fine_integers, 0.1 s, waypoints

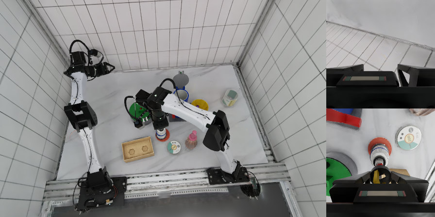R 240 21 153, 1 2 -100, -98 -22 -1, 40. L 630 295 163, 57 -62 -53, 33 77 -55, 66. Camera -121 13 933, 50 -2 -86, -7 -100 -2
23966,2139,15312,-24434,19506,82,3957,62974,29547,16310,1395,22656,-8712,6626

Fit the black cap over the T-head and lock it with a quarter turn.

24466,1598,15258,-25174,18709,37,3358,62957,29490,16284,1403,22636,-8647,6624
